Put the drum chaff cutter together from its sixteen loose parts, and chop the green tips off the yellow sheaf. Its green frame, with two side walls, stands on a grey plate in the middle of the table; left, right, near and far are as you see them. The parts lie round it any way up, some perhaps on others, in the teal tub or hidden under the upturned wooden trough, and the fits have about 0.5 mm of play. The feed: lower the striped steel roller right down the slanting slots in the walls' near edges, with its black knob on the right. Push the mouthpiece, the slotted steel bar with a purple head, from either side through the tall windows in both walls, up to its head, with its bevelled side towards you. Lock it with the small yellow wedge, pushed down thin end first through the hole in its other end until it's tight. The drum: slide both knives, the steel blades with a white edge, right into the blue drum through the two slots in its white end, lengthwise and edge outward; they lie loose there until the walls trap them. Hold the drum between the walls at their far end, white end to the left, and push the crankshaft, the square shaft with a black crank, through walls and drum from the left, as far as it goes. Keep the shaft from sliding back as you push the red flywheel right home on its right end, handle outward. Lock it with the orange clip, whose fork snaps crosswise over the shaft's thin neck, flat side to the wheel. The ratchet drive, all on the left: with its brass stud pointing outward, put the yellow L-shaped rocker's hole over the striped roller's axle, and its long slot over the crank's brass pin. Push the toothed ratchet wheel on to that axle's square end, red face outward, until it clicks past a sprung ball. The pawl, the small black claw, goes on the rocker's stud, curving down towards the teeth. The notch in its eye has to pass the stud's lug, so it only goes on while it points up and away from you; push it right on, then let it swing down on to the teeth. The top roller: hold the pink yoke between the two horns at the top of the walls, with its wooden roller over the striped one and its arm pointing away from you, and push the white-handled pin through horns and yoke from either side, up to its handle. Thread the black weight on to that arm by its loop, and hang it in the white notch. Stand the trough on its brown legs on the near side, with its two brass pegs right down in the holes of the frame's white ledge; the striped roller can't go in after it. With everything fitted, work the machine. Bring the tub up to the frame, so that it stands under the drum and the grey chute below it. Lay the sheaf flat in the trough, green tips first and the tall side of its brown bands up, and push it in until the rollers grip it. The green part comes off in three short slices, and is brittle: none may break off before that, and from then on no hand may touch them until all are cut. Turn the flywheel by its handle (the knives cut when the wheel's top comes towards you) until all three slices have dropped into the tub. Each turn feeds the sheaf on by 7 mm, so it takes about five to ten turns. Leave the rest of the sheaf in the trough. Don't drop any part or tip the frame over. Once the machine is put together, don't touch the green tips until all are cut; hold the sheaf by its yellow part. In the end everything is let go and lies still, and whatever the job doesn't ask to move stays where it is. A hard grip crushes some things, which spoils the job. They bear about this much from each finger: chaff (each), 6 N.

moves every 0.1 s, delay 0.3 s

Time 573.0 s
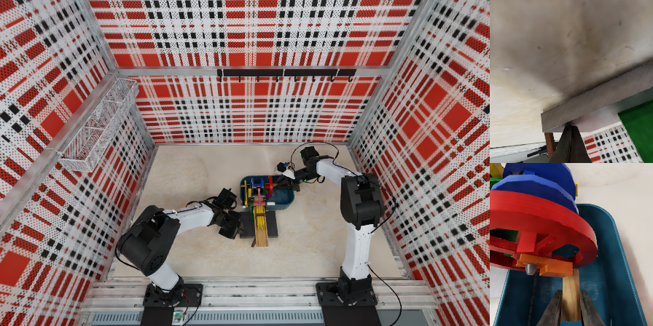C551 R534700382418557499500501600015 L498719336552585500541475588000

R498468493 L475533479491499515500
R498469485 L475533479491499515500
R497464479503499500490 L475533479491499515500
R497464470503499500490 L475533479492499515500
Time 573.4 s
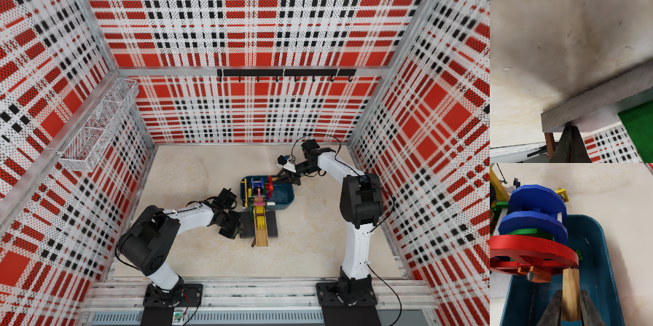C551 R534694383418557499500502600015 L498719336552585500541475588000

R498469463 L475533479491499515500
R498482460 L475533479491499515500
R497494461 L475534479491499515500
R497505466 L475533479491499515500
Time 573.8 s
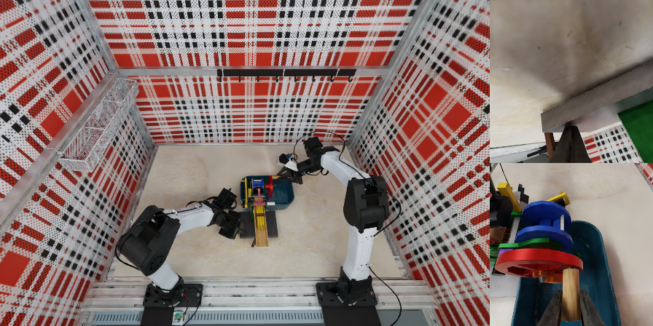C551 R534685378418557501501498600015 L498719336552585500541475588000

R497511471 L475533479491499515500
R497517479 L475533479491499515500
R497517487505500499490 L475533479491499515500
R497516495507500499490 L475533479491499515500
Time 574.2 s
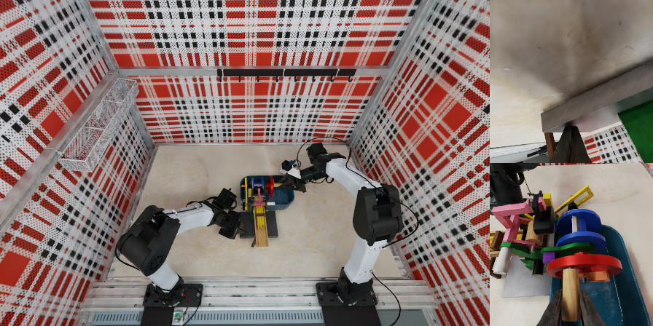C551 R534687367417556497499504600015 L498719336552585500541475588000

R497516499507500499490 L475533479491499515500
R498517504506501499490 L475533479491499515500
R499520508505501499490 L475533479491499515500
R499521515503501499490 L475533479491499515500
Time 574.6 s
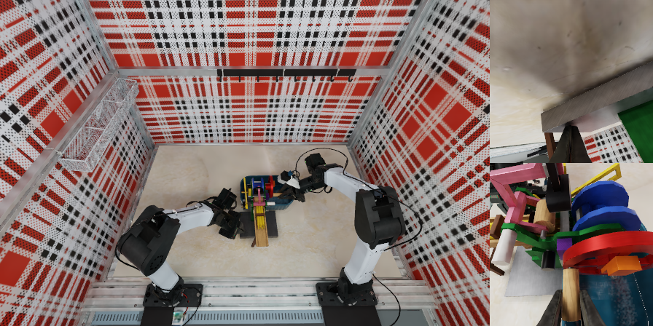C551 R534696364417556498499502600015 L498719336552585500541475588000

R499523520 L475533479491499515500
R498517525 L475533479491499515500
R498510527 L475533479491499515500
R499502528 L475533479491499515500
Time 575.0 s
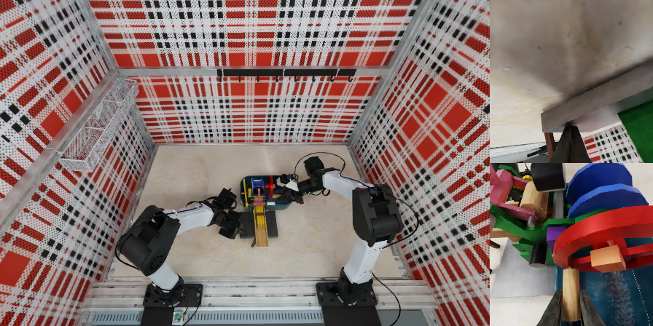C551 R534703368417556499500501600015 L498719336552585500541475588000

R499497528 L475533479491499515500
R499489526 L475533479491499515500
R499485524 L475533479492499515500
R499479520 L475533479491499515500
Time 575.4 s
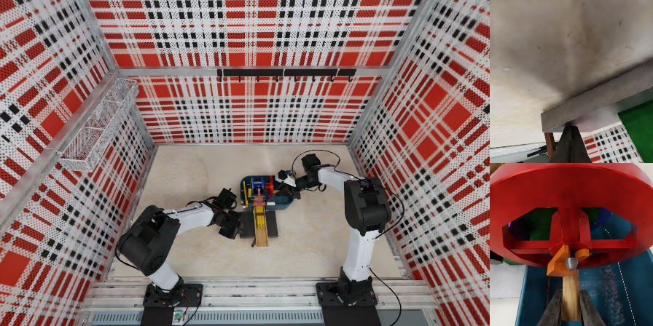C551 R534704377417556499500501600015 L498719336552585500541475588000

R499474517 L475533479491499515500
R499470510 L475534479491499515500
R499468505 L475533479491499515500
R499468496 L475533479491499515500
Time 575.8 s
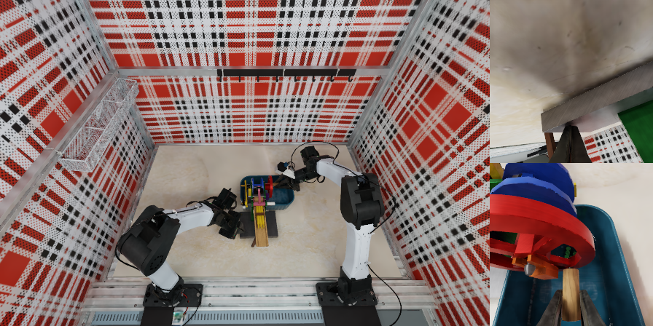C551 R534699382418557499500501600015 L498719336552585500541475588000

R498467490 L475533479491499515500
R497466483503499500490 L475533479491499515500
R497462476503499500490 L475533479491499515500
R498466468 L475533479491499515500
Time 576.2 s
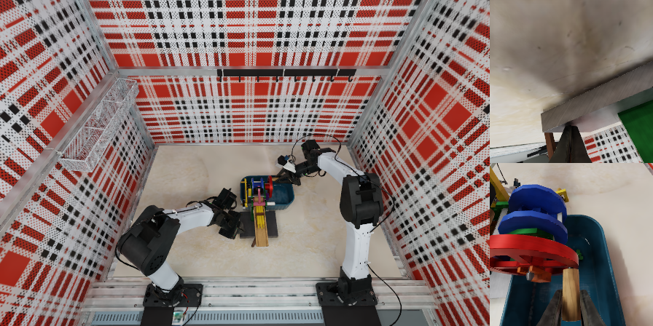C551 R534694383418557499500502600015 L498719336552585500541475588000

R499475463 L475533479491499515500
R498488462 L475533479491499515500
R497497463 L475533479491499515500
R497506469 L475533479491499515500
